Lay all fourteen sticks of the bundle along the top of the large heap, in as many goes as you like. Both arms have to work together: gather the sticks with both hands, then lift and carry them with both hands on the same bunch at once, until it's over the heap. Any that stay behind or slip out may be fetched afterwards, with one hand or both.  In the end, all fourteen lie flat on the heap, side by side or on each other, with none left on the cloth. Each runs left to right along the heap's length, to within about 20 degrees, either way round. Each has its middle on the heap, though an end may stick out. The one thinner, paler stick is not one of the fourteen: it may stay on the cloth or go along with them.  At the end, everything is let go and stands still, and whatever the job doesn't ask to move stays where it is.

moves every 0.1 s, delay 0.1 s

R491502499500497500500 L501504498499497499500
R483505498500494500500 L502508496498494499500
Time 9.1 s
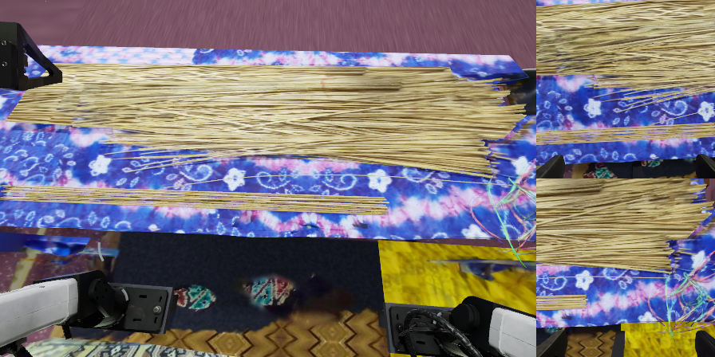C565 R593563305503589545600501491094 L417560318506587550600499490094

R467509497499489499500 L504515492497488497500
R456509496501485498500 L506518490497484496500
R441509494503481498500 L507521486497477495500
R433511493504479498500 L507523484498472495500
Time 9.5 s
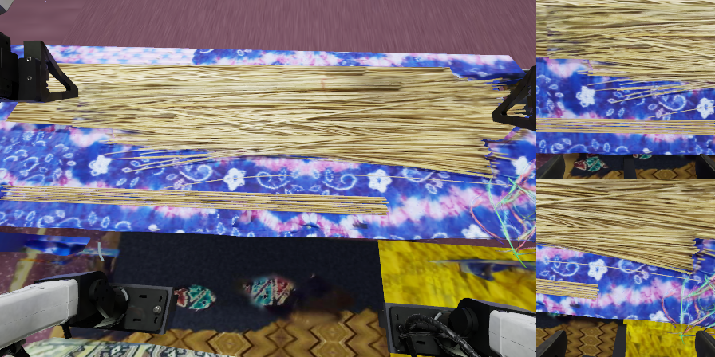C565 R578570304494592539599502511094 L419568315503591542600495502094

R428514494504477498500 L506527484497468494500
R427516496504477499500 L505529485497465494500
R428518498504478499500 L503530487497464494500
R427519500505478500500 L504531488497463494500
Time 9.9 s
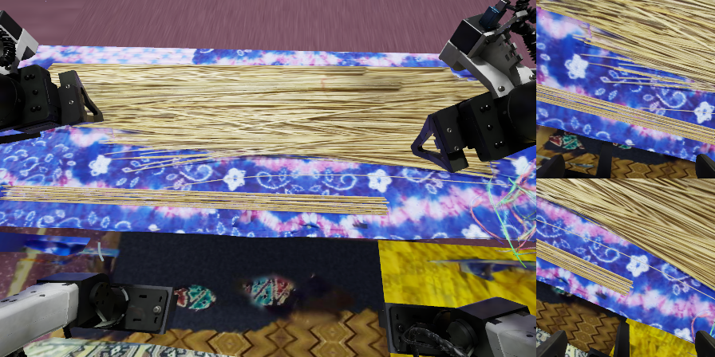C565 R552577299484593533590500543094 L423580309497594533595492530094

R426523502504478500500 L503531488497463494500
R425528504502478500500 L503531489497463494500
R424530504502477500500 L503532489497463494500
R423530504502477500500 L503533489497463494500
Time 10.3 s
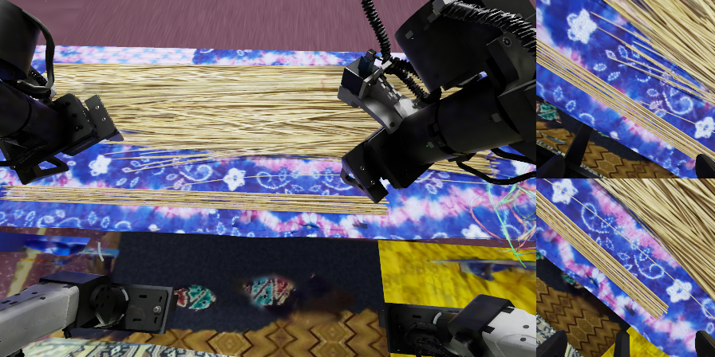C565 R528587297477594526574500567094 L425592305493597523580491560094

R422532503502475501500 L503534490496464494500
R421533502502473502500 L503535491496464494500
R420532502503471503500 L504537492495465494500
R417529502503470505500 L505540492493465493500
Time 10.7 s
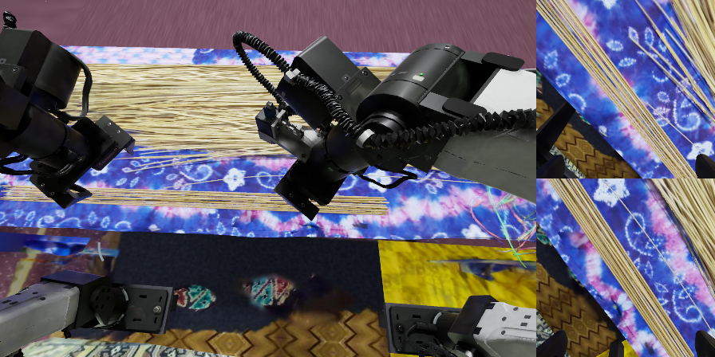C565 R507603296477596516554498584094 L426604301492599515555492583094

R416530501502469507500 L506542493493466492500
R419534500501469507500 L508541493493466491500
R430534498500471506500 L508537494493469492500
R439531497500474506500 L508532495494472492500
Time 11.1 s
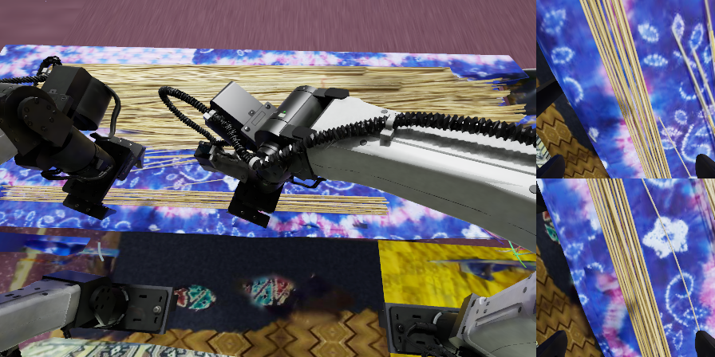C565 R485618296474596508527500596094 L427617299495600505528496596094

R453522497500479506500 L506524496495477493500
R462515498500482506500 L504519495496481494500
R474504499500488506500 L503511496497487496500
R481498499499492505500 L502507494497492497500
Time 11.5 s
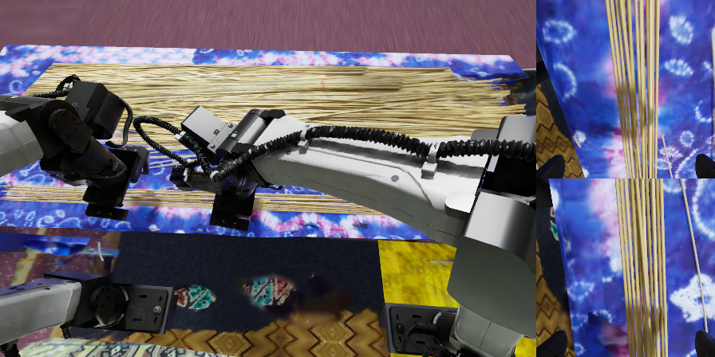C565 R475626296472596503511500599094 L428623299498600503510497599094

R486495498499495505500 L501504493497495497500
R487494498499496504500 L501503492496496498500
R489496497499497504500 L501503491496497498500
R489496497498497504500 L501502491496497498500
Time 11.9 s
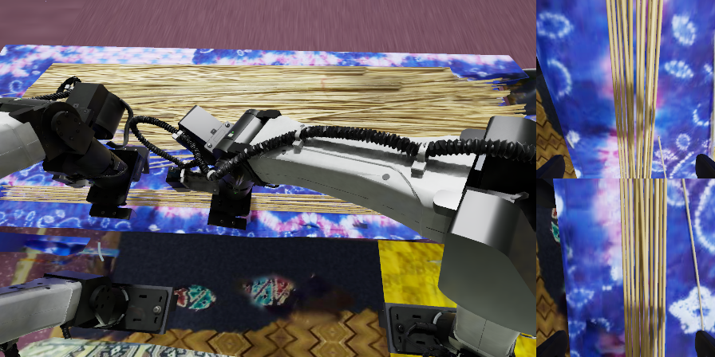C565 R474626296471596503508500600094 L428623300499600504507496600094

R491498497498498503500 L500502491496498499500
R493499498 L500502492496498499500
R496500499 L500501493496499500500
L499501494497500500500
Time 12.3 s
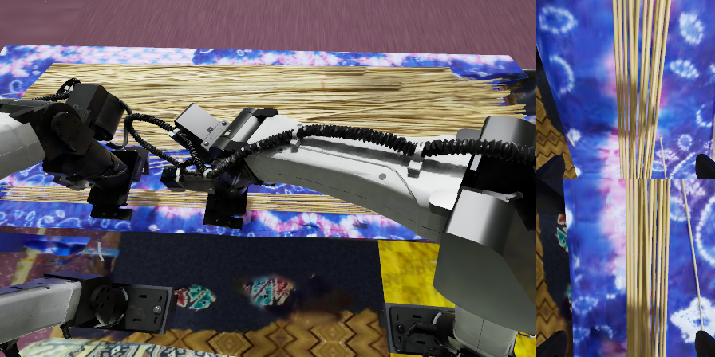C565 R472625295468595501507501600094 L429624299500600503505497600094

L499500494
L499500495
L500500496
L500500498
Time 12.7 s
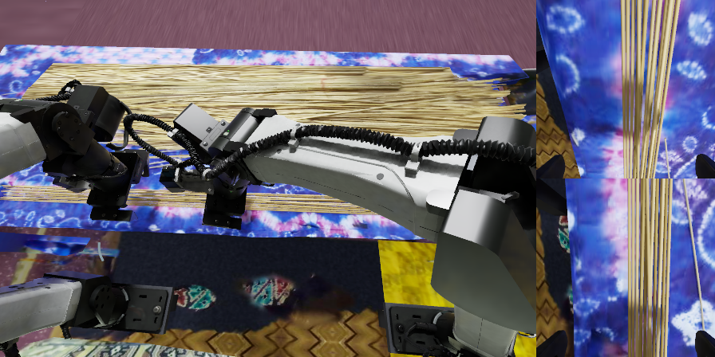C565 R471625295468595501506502600094 L428624298500600500505500600094

hold
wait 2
R501507500 L500506503
R501513500 L501513506499500500500
R500520500499500500500 L501520507
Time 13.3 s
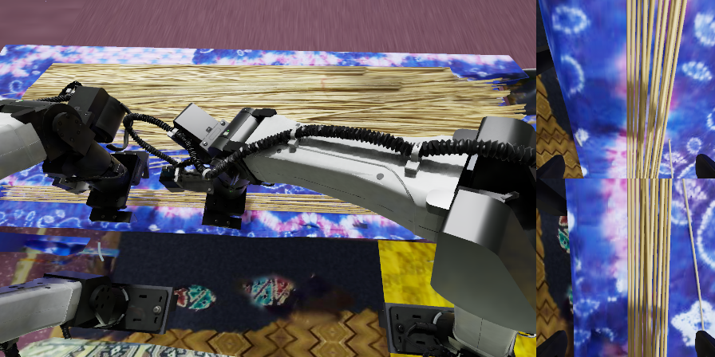C565 R471625295467595501506501600094 L428625297500600498505502600094

R502526499 L502524511
R504528498 L502522514505500500500
R505527497 L502519516507500499500
R504521498 L502515517507500499500
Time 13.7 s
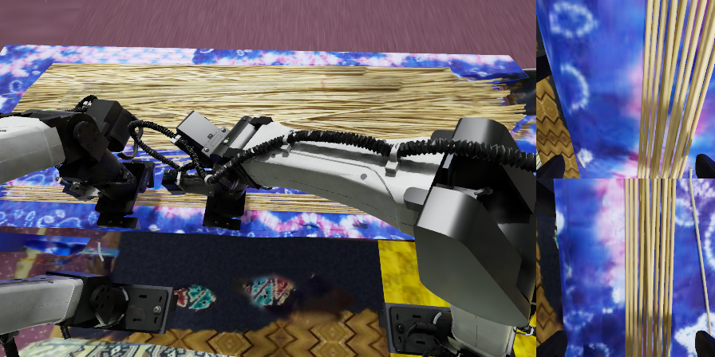C565 R470631296467595500506502600094 L428632295499600493505507600094

R504517498 L502512516507500499500
R505515498 L502509516506500499500
R506515497 L502509515506500499500
R506514497 L502509514506500499500
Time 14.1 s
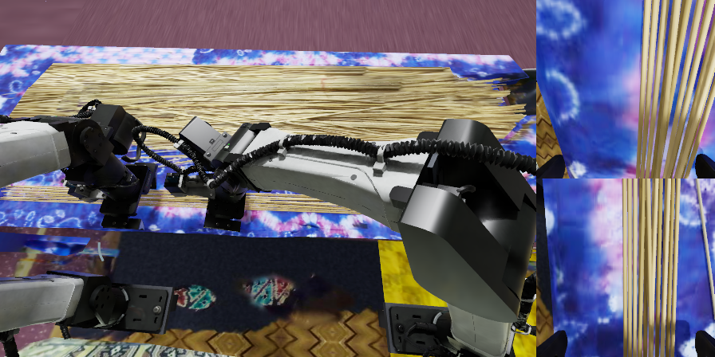C565 R470633296466594501506501600094 L428634296499600494505506600094

R507513497498500498500 L502509513505500499500
R507511497498500498500 L502509512505500499495
R507510496 L502510512505500499495
R507509497498500498491 L501510510505500500493
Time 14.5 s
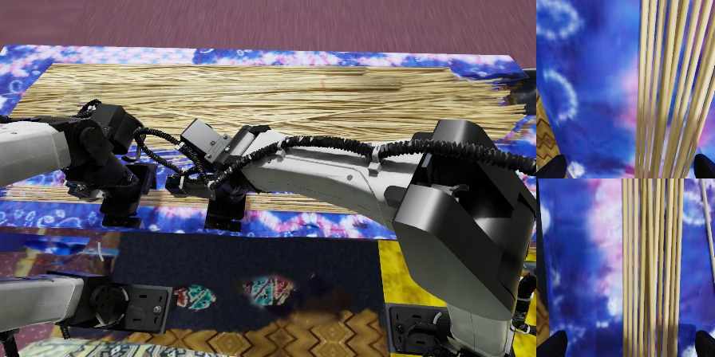C565 R470634296466594501506501600094 L428634296499600495505505600089

R507509497498500498491 L501509507504501500495
R506508497498500498488 L501509505504501500491
R506507496498500498493 L501509503504501500493
R506507494498500498487 L501508501503500500487
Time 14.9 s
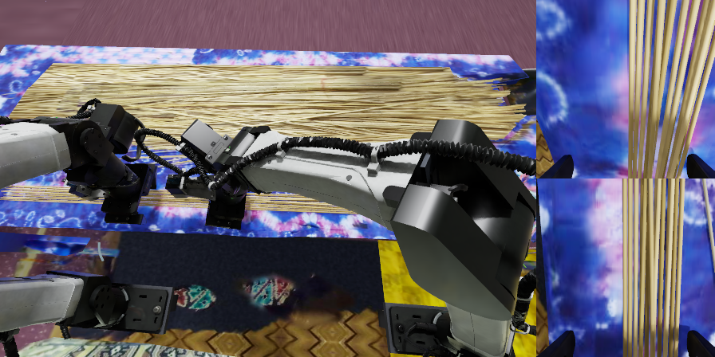C565 R470635296466594501506501600079 L428635298500600498505502600078

R506507494498500498490 L501508499502500500491
R507507493497500497485 L501507497500501500486
R507507491497500496490 L500507494499501500490
R508507491497500496486 L500507495499500500485
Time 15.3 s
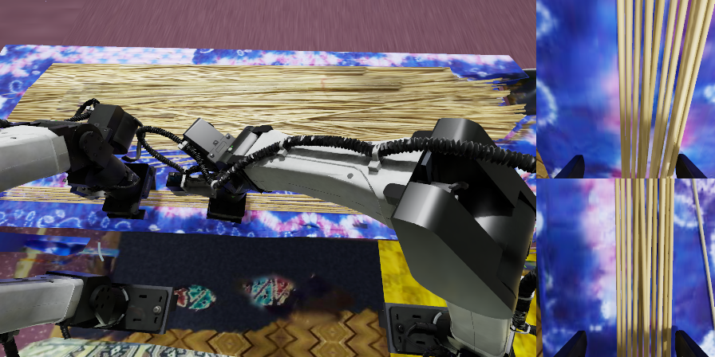C565 R469635297464593502506501600060 L428635298500600500505500600061

R508507491497500496490 L501504495499501500490
R508507490498500495485 L501504495499501500485
R500500500500500500490 L500500500500500500490
R500500500500500500495 L500500500500500500494
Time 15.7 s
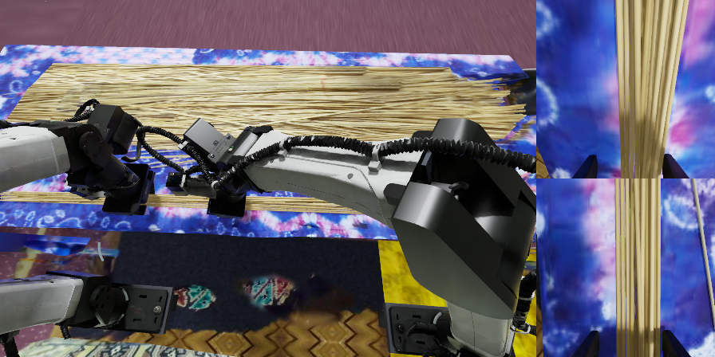C565 R469635297464593502506501600042 L428635298500600500505500600042

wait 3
R501502499 L500501500
R502503499 L500503500
R502504499500500499500 L500504500
R503504498 L500504500
R503504498500500498495 L500504500500500500495
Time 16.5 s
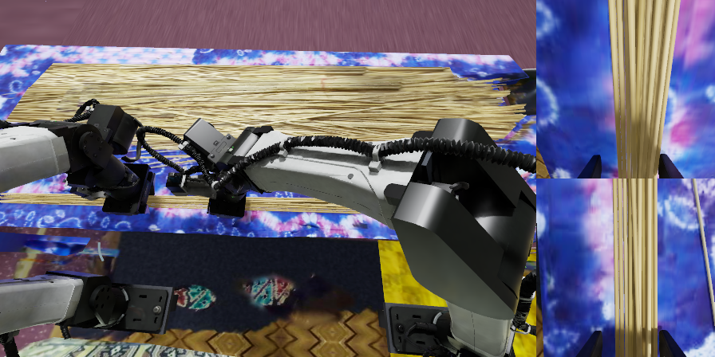C565 R469635297464593502506501600042 L428635298500600500505500600041

R503505498500500498495 L500504500500500500495
R503504499500500498493 L500504500500500500492
R503504499500501498495 L500504500500500500495
R503504499500501498489 L500504500500500500489
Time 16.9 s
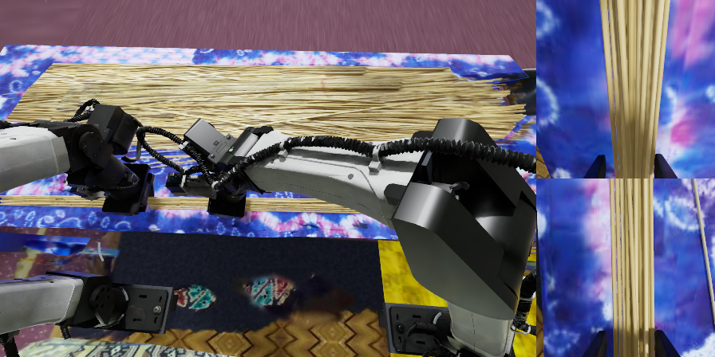C565 R469635297463593502506501600033 L428635298500600500505500600033

R503504499500500498491 L500504500500500500491
R503504499500500498486 L500503500500500500485
R503503499500500498488 L500503500500500500488
R503503499500500498474 L500503500500500500475
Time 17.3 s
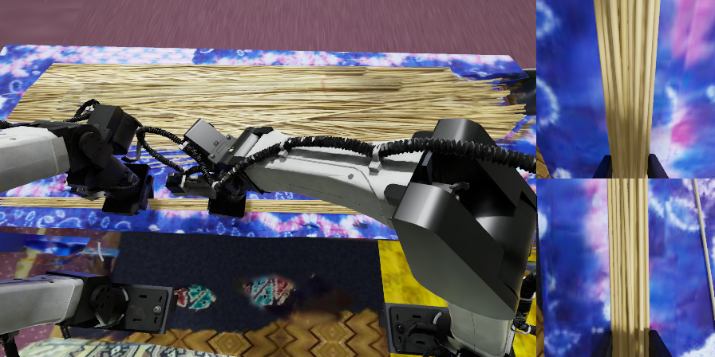C565 R469635297463593501506501600026 L428635298500600500505500600025

R503503499500500498475 L500503500500500500476
R503503499500500498476 L500503500500500500476
R503503499 L500503500
R503503499 L500503500
R503503499 L500503500
R503503499 L500503500
R503503499 L500503501
R503503499 L500503501
R503503499 L500503500
R503503499 L500503500
R503503500 L500503500
R502503500 L500503500
R502502500 L500503500
R502502500 L500503500
R502502500 L500503500
R502502500 L500503500
R502502500 L500503500
R502502500 L500503500
R502502500 L500503500
R502502500 L500503500
R502502500 L500503500
R503497503 L501497503
R505491505 L503491505
R510486513 L508486513
R514480520 L512481521
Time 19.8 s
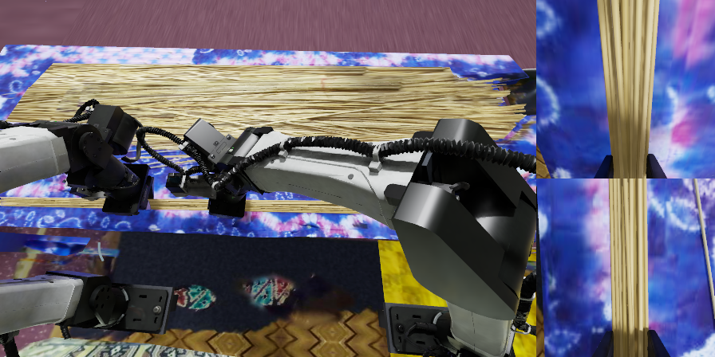C565 R469635297463593501506501600025 L428635298500600499504501600024

R520475530 L519476533
R525471539 L524471542
R530470547502499499490 L528470548
R532470550 L531471550503499500490
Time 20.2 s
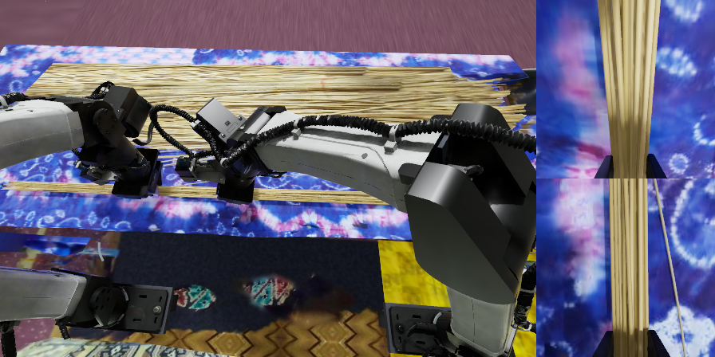C565 R476631307464593502508501600025 L435631309500600499506501600024

R533472551502498500490 L532473551503498500490
R533474550502498500490 L532475550503498501490
R534476550503498500490 L533477550503498501490
R534476550504498501490 L533477551504498501490
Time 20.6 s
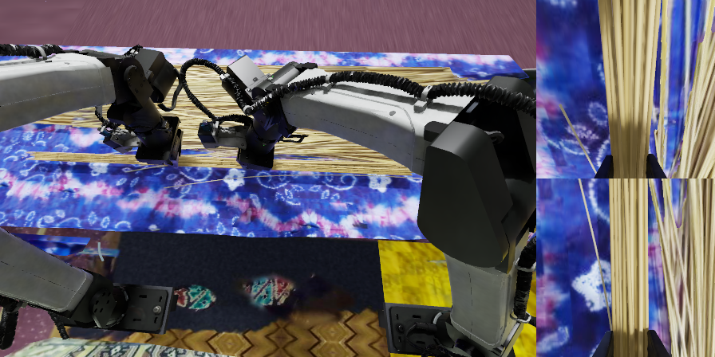C565 R486626323465594504509499600025 L446627326501600501507499600024

R533477551506498501490 L532478551506498501490
R532478551507498501490 L531479551508498501490
R532479552510498501490 L531480552510498501490
R532480553512498501490 L531481554512498501490
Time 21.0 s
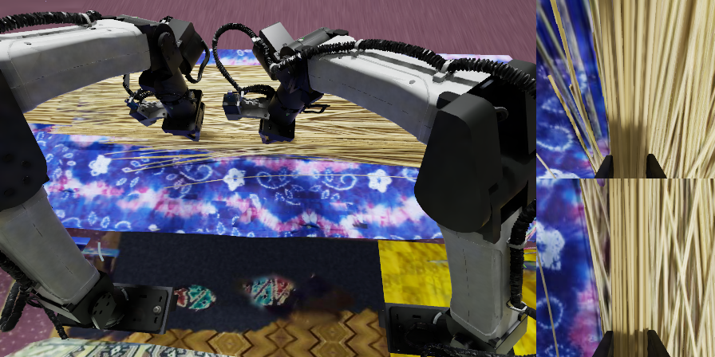C565 R497624338466594508510495599025 L456625341502600505508495600024

R531481551514498501490 L531483552515498501490
R529481550516498500490 L528484551516498501490
R524483546515498501490 L523485547515498501490
R521483546514498501490 L520485549516498501490
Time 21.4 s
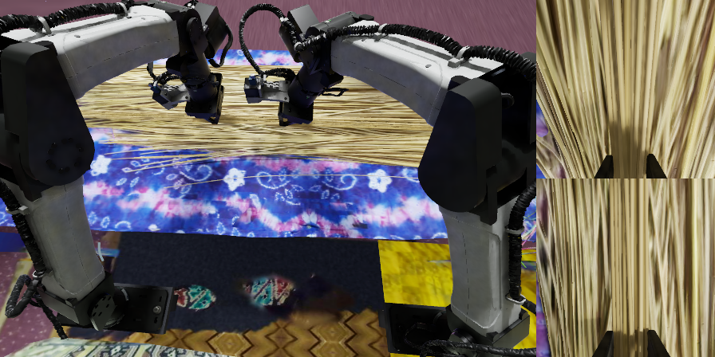C565 R506624349467593515510488599025 L466625352503599512508488599024

R516484541512498501490 L515487543513498501490
R515484536510498500490 L513489538511499501490
R513485528509499500490 L511490531511499501490
R510485523508499500490 L509491526510499501490
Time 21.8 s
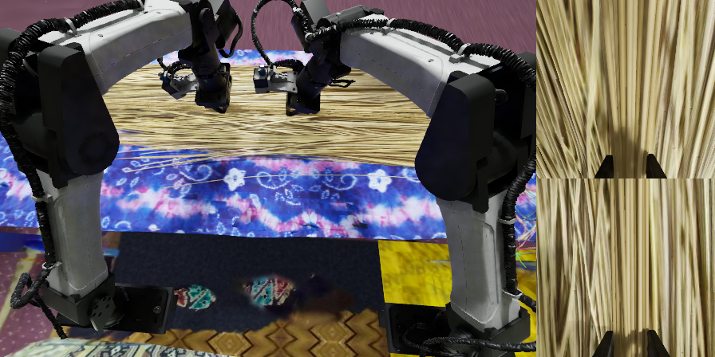C565 R509624355465592517509485599025 L468624358502599514507486599024

R509486520509499500490 L508491523510499501490
R509486520509499500490 L508491523510499500490
R509486520509499500490 L508491523511499500490
R509486520509499499490 L508491523511499500490
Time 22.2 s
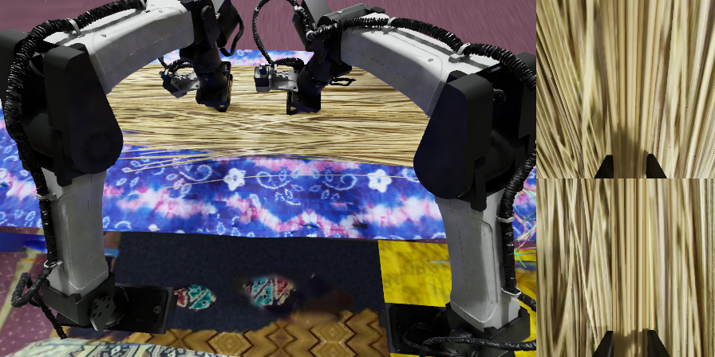C565 R509624356465592517509485599025 L469624359502599514507486599024

R508486519508499500490 L507492521510499500490
R504487513506500500490 L504492517508500501490
R500490505503500500490 L500494510505500501490
R498493500 L497497504
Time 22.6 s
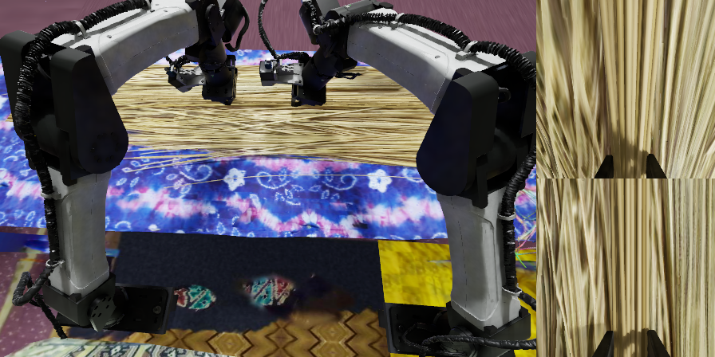C565 R512622361467591524507477597025 L472623364503597522505478597024

R497495497 L495498501
R497495496 L495499500
R496496496 L496499499
R496496497 L496499498
